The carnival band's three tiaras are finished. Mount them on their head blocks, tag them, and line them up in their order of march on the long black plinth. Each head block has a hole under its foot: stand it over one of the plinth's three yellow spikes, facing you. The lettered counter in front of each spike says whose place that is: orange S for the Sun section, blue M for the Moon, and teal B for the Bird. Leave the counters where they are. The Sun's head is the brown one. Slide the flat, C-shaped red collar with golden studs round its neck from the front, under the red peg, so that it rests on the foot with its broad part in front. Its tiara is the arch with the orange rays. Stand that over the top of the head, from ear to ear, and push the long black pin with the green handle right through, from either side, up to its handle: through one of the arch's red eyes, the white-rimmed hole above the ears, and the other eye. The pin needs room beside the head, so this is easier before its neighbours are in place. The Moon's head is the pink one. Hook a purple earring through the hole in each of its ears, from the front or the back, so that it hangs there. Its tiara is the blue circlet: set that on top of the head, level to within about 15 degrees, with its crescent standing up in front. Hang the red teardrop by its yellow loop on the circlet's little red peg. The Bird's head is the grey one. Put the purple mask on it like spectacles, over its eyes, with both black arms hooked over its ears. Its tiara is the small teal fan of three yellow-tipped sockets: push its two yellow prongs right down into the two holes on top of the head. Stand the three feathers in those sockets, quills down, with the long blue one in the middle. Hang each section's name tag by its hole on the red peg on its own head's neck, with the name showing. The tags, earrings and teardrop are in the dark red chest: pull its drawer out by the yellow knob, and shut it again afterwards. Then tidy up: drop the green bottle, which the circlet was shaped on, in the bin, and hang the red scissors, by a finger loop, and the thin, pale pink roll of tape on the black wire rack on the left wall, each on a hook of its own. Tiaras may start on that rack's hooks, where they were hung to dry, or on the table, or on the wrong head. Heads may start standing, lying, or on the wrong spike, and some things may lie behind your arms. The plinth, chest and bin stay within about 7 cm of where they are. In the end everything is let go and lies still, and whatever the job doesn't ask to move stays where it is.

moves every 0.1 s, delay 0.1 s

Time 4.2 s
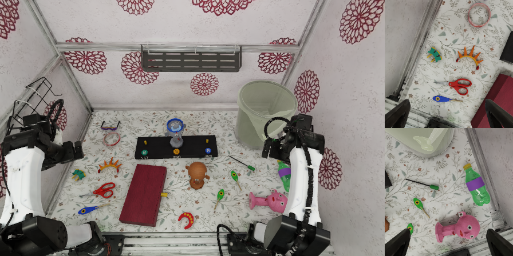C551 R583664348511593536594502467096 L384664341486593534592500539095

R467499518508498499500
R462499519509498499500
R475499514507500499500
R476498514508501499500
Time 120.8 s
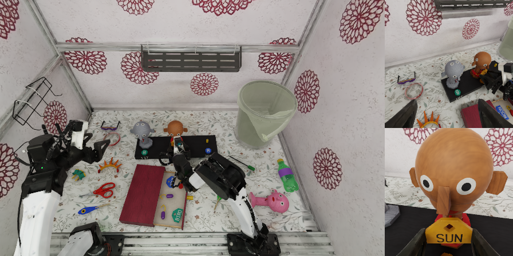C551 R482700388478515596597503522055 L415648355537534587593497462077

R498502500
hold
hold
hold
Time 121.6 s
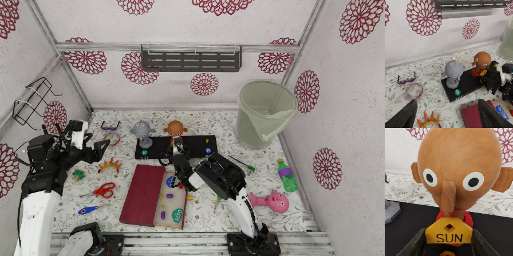C551 R481701389477517596597501524055 L415648355537534587593497462077

R501504507497500499490
R501504508496500501490
R500503508496500503490
R500503506497500503490
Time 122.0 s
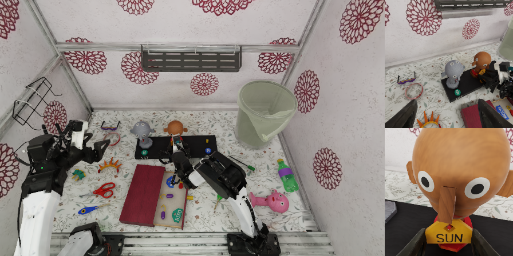C551 R482702391477520595597500524055 L415648355537534587593497462077

R501501503498500502490
hold
hold
hold
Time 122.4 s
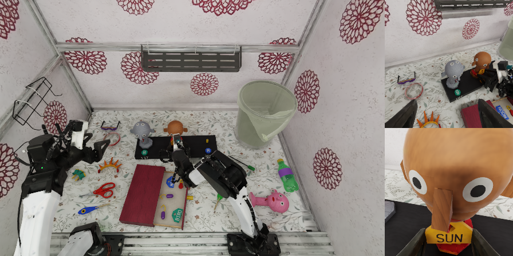C551 R482702392476521595597501524055 L415648355537534587593497462077

hold
hold
R500499501500500501526
R500499501500500501526
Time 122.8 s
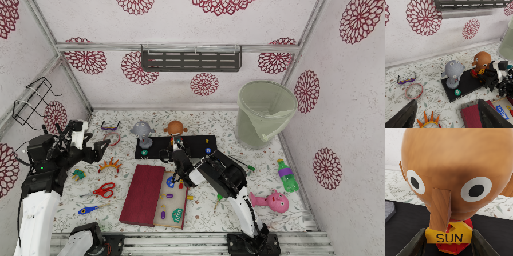C551 R482702392476521595597502524061 L415648355537534587593497462077

R500499500500500500519
hold
hold
hold
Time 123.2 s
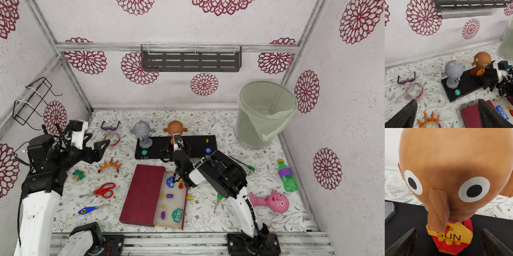C551 R482702392476522595597503524080 L415648355537534587593497462077

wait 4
R501497492 L497511501493498502500
R503494483501501501500 L494521502486495504500
R508492472500501500500 L491530505479493505500
R512489464 L490532506477493506500
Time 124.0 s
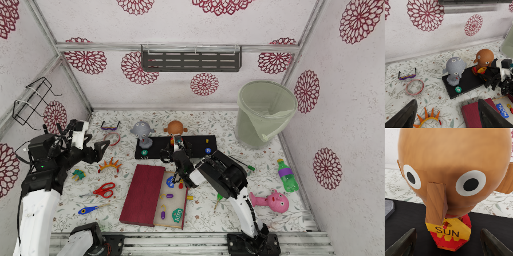C551 R483703389477523594597501524080 L414651356533542584594495466077

R517482463500499501500 L489533506477493506500
R522480464500499501500 L489533504479494506500
R526480467499499500500 L490526502482495506500
R528480470498498499500 L491523503483495506481
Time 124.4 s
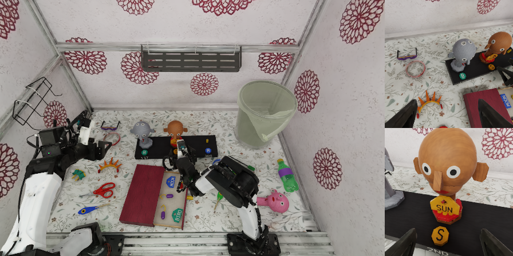C551 R489697378475523594597501525080 L410661359526561574596491473077

R530484472496497497500 L491524504483495505481
R531487474495496496500 L491524504483495505490
R532489478494495495500 L490525503483495505490
R535491482494495494500 L491525504482495504490
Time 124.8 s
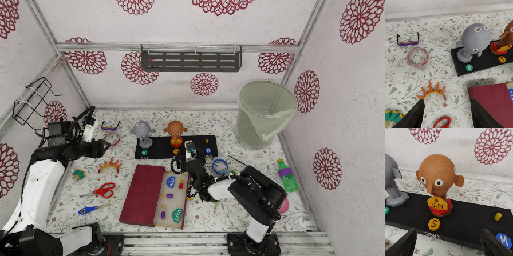C551 R498687370472524593596503528080 L408668362520574564597492479054

R534494484493495494500 L492524503483495504495
R533495484493494494500 L492525503482495504481
R532496485492493493500 L492525502482495504481
R531497486492493493500 L491524502482495504490
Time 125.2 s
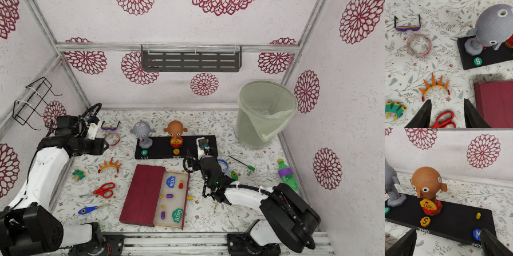C551 R511677367470525592595503530080 L405675365515584553598492484031

R531497486492492493500 L491525501481495504493
R530498486491492493500 L492525500481495504493
R528498486491491494500 L492525499481495504500
R526495487491491495500 L493526498480495504500
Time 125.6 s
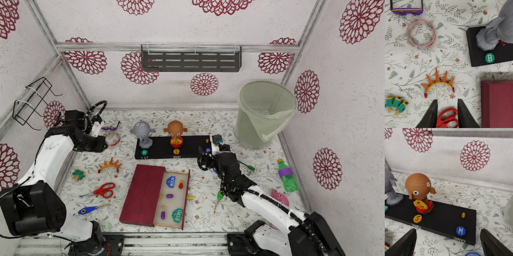C551 R523670364469528591595502532080 L403682368511591539599493490024

R524488488493490496500 L493526497480494504500
R523484488494490497500 L493526496480494504500
R522483487494490497500 L493527495479495504500
R521484486494489497500 L493528494479495504500
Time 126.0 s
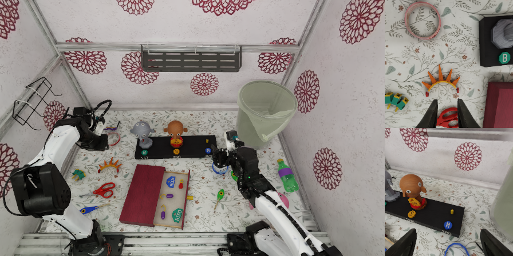C551 R535661363467531589594502534080 L401689371507597525600494496024

R521484486494489498500 L493529494479495504500
R510493488495490498500 L496521490483496504500
R509492488495490499500 L497521489483496504500
R510491488496491499500 L497521489484497503500
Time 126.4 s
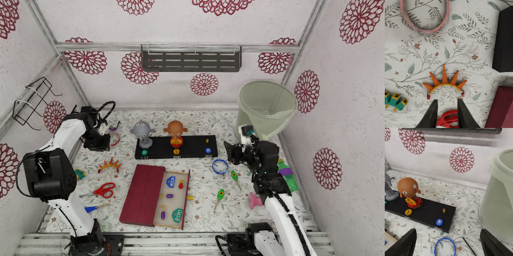C551 R543655360463533587592502538080 L399697373503599512600496501024

R517486490497493499500 L497523491483497503500
R513485490498493499500 L497524489483497503500
R502494491498492499500 L498516487486498503500
R501498494498494500500 L500511487489499502500
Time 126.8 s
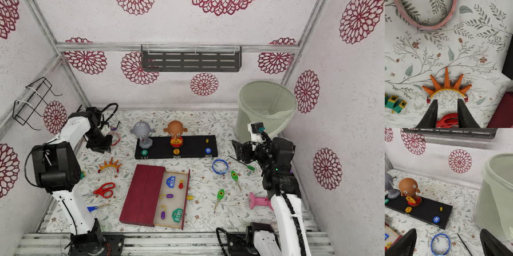C551 R551648358463533587592501538080 L398703375502600503600498504024

R502500496498496500500 L500509487490499502500
R505496498 L501510489490499502500
R504494499 L501511488490499501500
R503496500499498500500 L501511487490500501500
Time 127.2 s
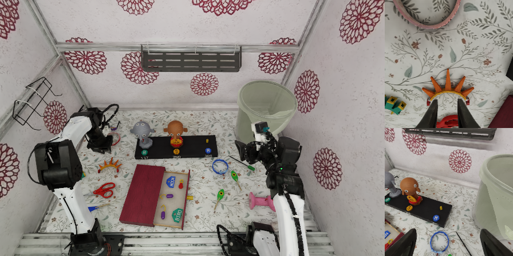C551 R553646357463533587592501539080 L397705375501600501600499505024

R503499501 L501509487490500501500
R504499501499498500500 L501509488490500501500
R504498501 L500509489491500502500
R502500501 L501508487491500502500
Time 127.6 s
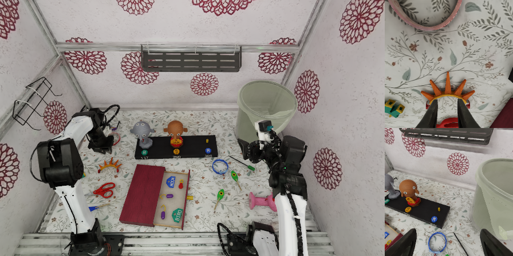C551 R555644357464532588593501538080 L397706376501600499600499505024

R499502501 L501506486491500501500
R497503501 L501505486492500501500
R497504501 L501504486492500501500
R498503501 L501504486492500501500
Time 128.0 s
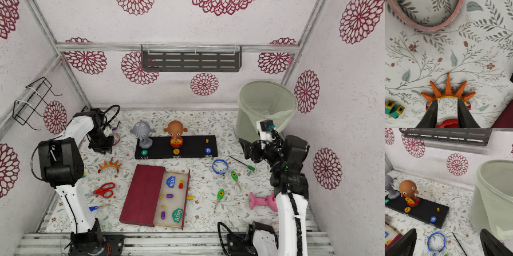C551 R556644357464532587592500538080 L397707376501600499600499505024

R498503501 L501504486492500501500
R498503501 L501504488492500501500
R499502500 L501503491494500501500
L500501494497500501500
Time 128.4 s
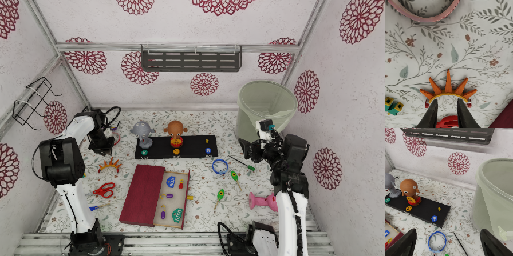C551 R555645357462533586592501540080 L397708374500600493600500505024

L500499496
L500499498
hold
hold
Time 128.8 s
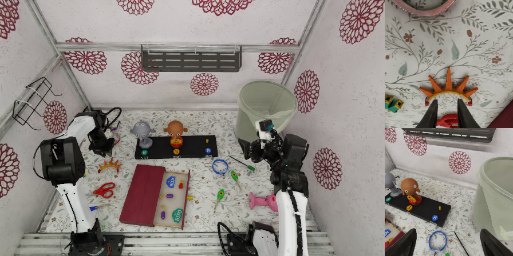C551 R555645357461534586591502540080 L397708373499600492600501505024

hold
L500509501502500499500
L500517503
L500521505504500499500
L500519507504500499500
L500518506503500499500
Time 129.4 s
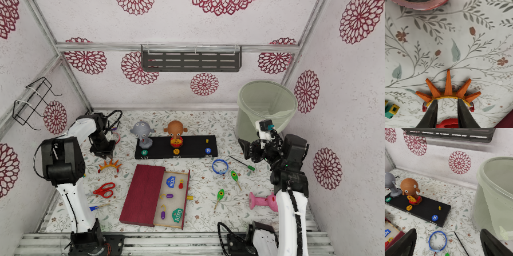C551 R555645357461534586591502540080 L398713372500600492600501505024

L499515505
L499514504
L500514501
L500515500
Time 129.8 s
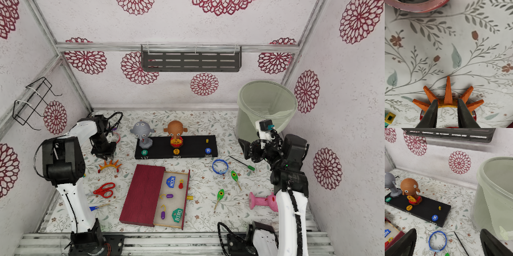C551 R555645357461534586591502540080 L398715372499600494600501505024

L500515499499500498500
L500514500
L500512501
L500510500
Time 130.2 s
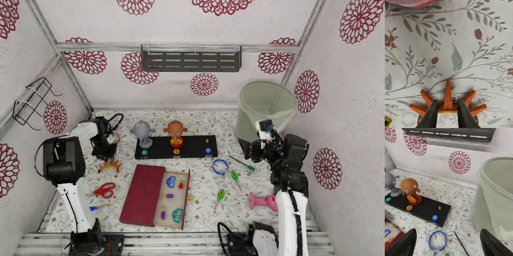C551 R555645357461534586591502540080 L398718372499600493600501505024

L500508500
L501508501
L501507501499500498476
L501507501499500498476
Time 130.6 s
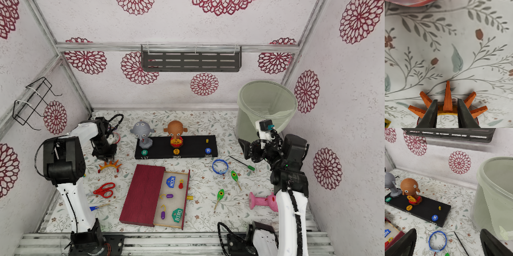C551 R555645357461534586591502540080 L398718372499600493600501505007

L501506500499500499493
L500503501
L500503501
L500503501
L500503500
L501502500
L501502500
L501502500
L500502500
L501502500
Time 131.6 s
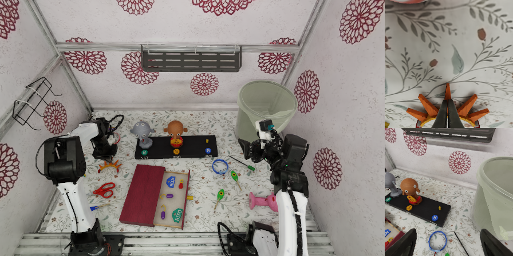C551 R555645357461534586591502540080 L398719372500600492600501505000

L500502500
L500502500
L501502500
L501502500
L500502500
L500502500
L500502500
L501502500500500499523
L500502500500500499523
L500502499500500500516
L496502499
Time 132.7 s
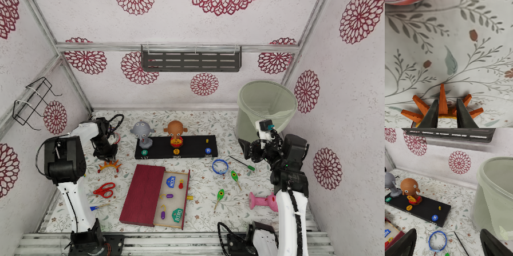C551 R555645357461534586591502540080 L399719372503600492600497505022

L495502499
L495502499
L496502499
L496502499
L496502499
L496502499
L496502499
L496502499
L496502499
L496502499
L496502499
L496502499
L496502499
L496502499
L496502499
L497488499
L498473500
L497463501
L498454503
L500460501
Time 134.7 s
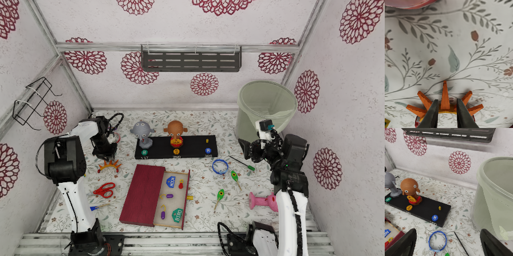C551 R555645357461534586591502540080 L398715373501600492600500505022

L502470497
L503477494
L502478497
L502478499
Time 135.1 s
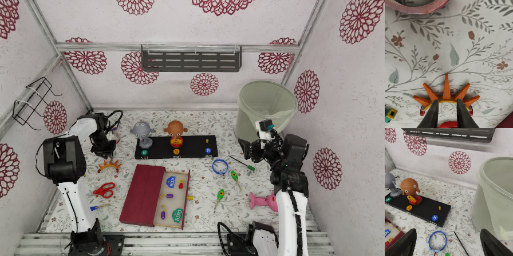C551 R555645357461534586591502540080 L398713373501599490600500505022

L502478500
L502479501
L501481502503500500500
L501485502503500500500
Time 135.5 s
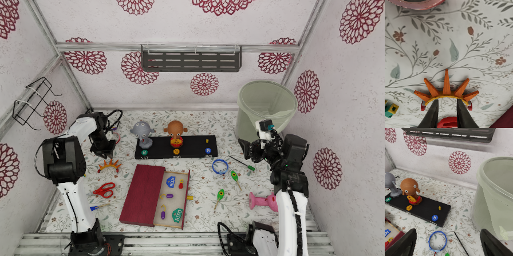C551 R555645357461534586591502540080 L398709372501599490600500505022

L501492502
hold
L500502500
L500503500
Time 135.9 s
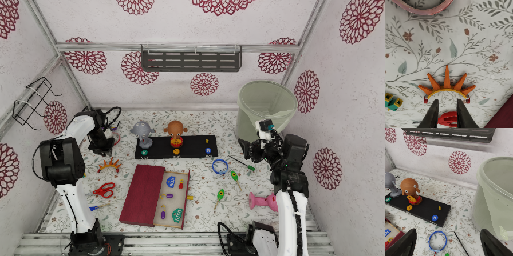C551 R555645357461534586591502540080 L398707373500600492600500505022

L501503500
L501503500
L501503500
L500503500
L500502500
L501503500
L501502500
L499513502501500500500
L497521504502500500500
L496525504502501501500
L497524505
L498522504
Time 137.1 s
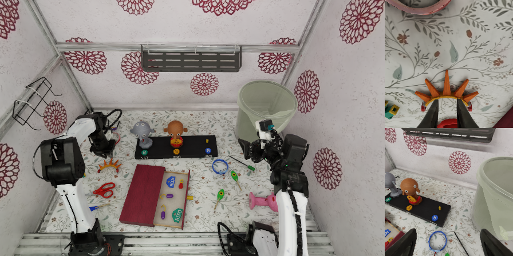C551 R555645357461534586591502540080 L398712373500600494600500505022

L498521501
L498519500
L498517499498501500500
L498517498497501500500
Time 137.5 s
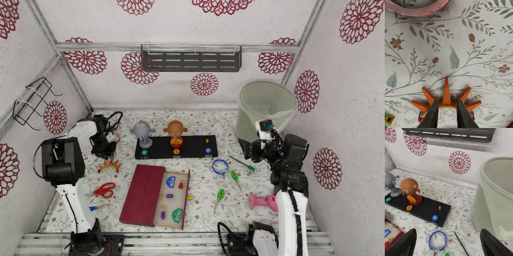C551 R555645357461534586591502540080 L398715373500600495600500505022

L498518496496501500500
L498519494496501500500
L498516495496501500500
L498513496497501500500
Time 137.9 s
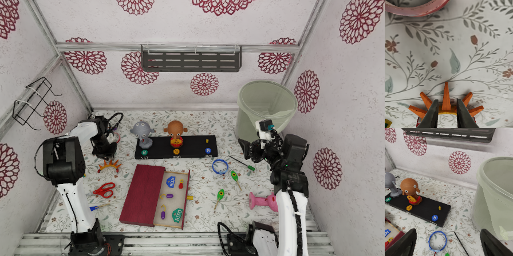C551 R555645357461534586591502540080 L398717373500600495600500505022

L498511497497501500500
L498510497
L498510496497501500500
L498510496497501500478
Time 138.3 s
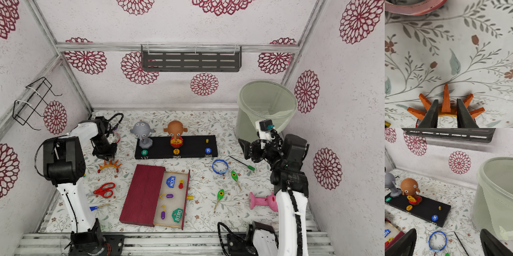C551 R555645357461534586591502540080 L398718373500600495600500505022

L498509497497501500478
L499506498498500500492
L499504498
L499504498
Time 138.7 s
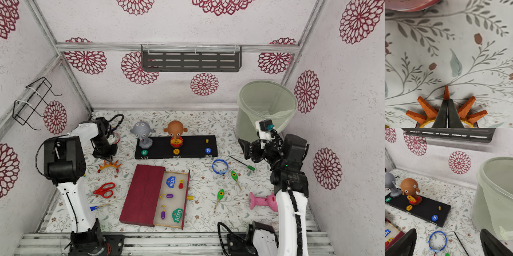C551 R555645357461534586591502540080 L398719372500600494600500504000

L499504498
L499504498
L499504498
L499504498
L499504498
L499504498
L499504498
L499504498
L499504498
L499504498
L499504498
L499504498
L499504498
L499504498
L499504498499500500525
L499504498499500500525
L499504498499500500517
L497504497
L497504498
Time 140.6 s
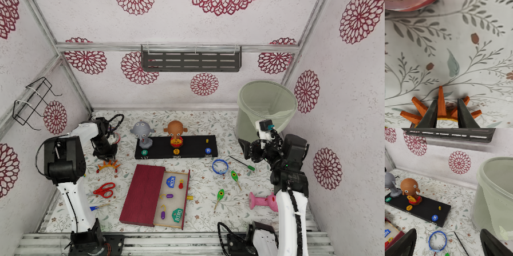C551 R555645357461534586591502540080 L398719372502600493600498504023

L497503497
L497504497
L497504497
L497504497
L497503497
L497504497
L497504497
L497504497
L497503497
L497504497
L497504497
L497504497
L497504497
L497504497
L498489498
L499475498
L498465500
L499455502
L501461503
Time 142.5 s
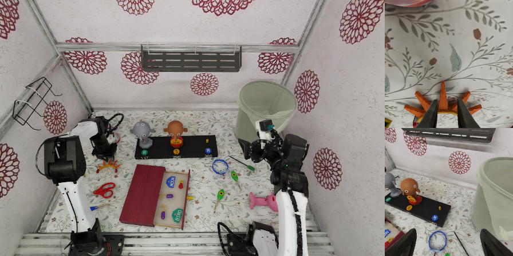C551 R555645357461534586591502540080 L398715372501600491600500504023

L502470501
L502478499
L502479501
L502480503504500501500
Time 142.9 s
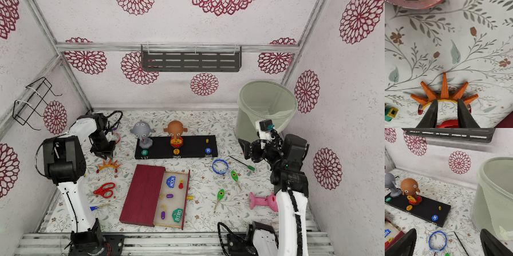C551 R555645357461534586591502540080 L397713372501599488600500504023

L502480505504500501500
L502481505504500501500
L501483505504500501500
L501487502503500500500
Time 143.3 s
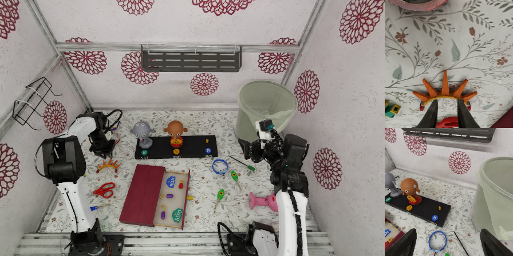C551 R555645357461534586591502540080 L397710372500599490600500504023

L501492501
L501497501
hold
L501502501
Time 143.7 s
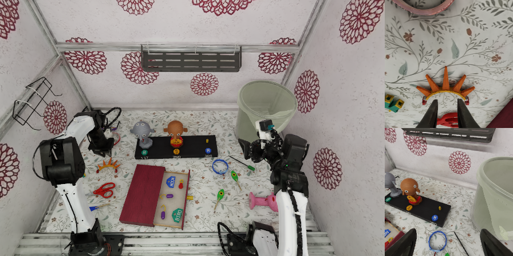C551 R555645357461534586591502540080 L397708373500600492600500505023

L501502501
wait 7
L498511502502500500500
L496519503503501500500
L495525502
L496524500
L497521500
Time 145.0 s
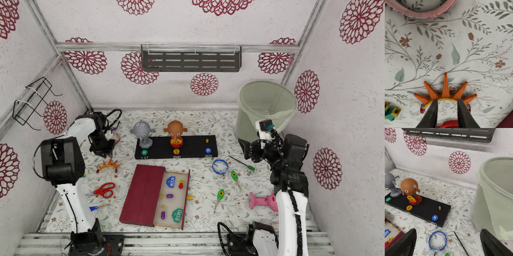C551 R555645357461534586591502540080 L397712374500600494600500504023

L497520497
L497518496
L497517495
L497518493497501500500
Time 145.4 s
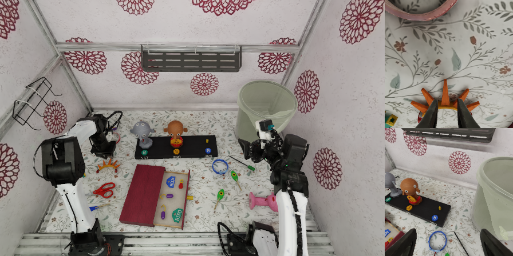C551 R555645357461534586591502540080 L397715374500600496600500504023

L497519491496501500500
L498520491495501499500
L497517492495501499500
L497516492495501499500
